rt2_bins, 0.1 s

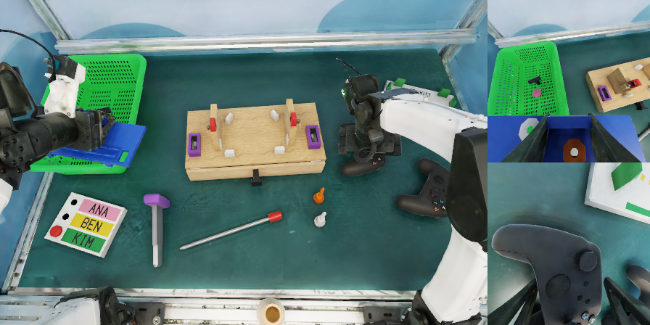R 397 -273 30, 21 -31 -93, -18 -94 27, 90. L 343 317 246, 73 -14 -67, -19 -98 0, 52. Camera 2 6 708, 47 5 -88, 2 -100 -5

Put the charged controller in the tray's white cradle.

0 128 128 128 127 129 128 25 128 128 128 128 128 128 126
